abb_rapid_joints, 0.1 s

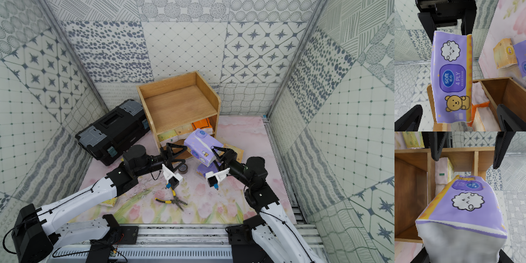R joints 20 40 32 3 -26 -92, 254 -134 289, 69 72 -9, 7 5 100, 56. L joints -44 66 45 11 21 95, 244 -6 291, 41 -90 -15, -6 13 -99, 90. Camera -107 -65 881, 63 0 -78, 0 -100 0
T_ROB_R: MoveAbsJ [19.8,40.4,31.8,3.4,-26.1,-92.0], vmax, fine, tool0;
T_ROB_R: g_MoveTo 55.9;
T_ROB_L: MoveAbsJ [-43.6,65.7,45.4,11.0,21.4,94.8], vmax, fine, tool0;
T_ROB_L: g_MoveTo 89.9;

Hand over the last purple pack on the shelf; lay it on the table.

T_ROB_R: MoveAbsJ [19.9,40.4,32.3,3.0,-26.8,-92.4], vmax, fine, tool0;
T_ROB_R: g_MoveTo 15.4;
T_ROB_L: g_MoveTo 90.5;
